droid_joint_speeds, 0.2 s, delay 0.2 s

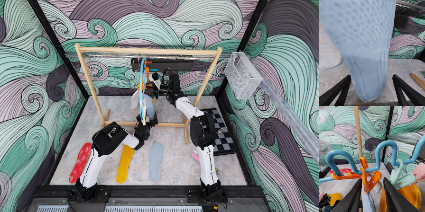R joints 19 127 108 17 -63 -4, 494 32 319, 14 99 -1, 99 -14 4, 43. L joints -42 132 61 72 -36 -7, 467 15 117, 99 -11 0, -11 -99 12, 89. Camera -126 -64 877, 65 1 -76, 1 -100 -1

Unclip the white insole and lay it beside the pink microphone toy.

[0.00, 0.00, 0.00, 0.00, 0.00, 0.00, 0.53, 0.00, 0.02, 0.00, 0.03, 0.01, 0.02, 0.02]
